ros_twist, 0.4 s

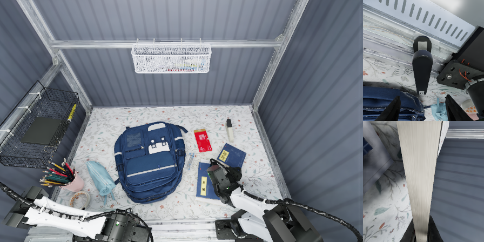R 239 -335 78, 67 -62 -42, 34 -24 91, 11. L 1 154 92, 19 9 -98, -40 92 1, 59. Camera -114 -67 903, 63 0 -78, -1 -100 -1

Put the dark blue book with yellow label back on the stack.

right_twist: {linear: {x: 0.000, y: 0.001, z: 0.001}, angular: {x: 0.01, y: -0.01, z: 0.02}}
right_gripper: {position: 0.000}
left_twist: {linear: {x: 0.000, y: 0.000, z: 0.000}, angular: {x: 0.00, y: 0.00, z: 0.00}}
left_gripper: {position: 0.058}
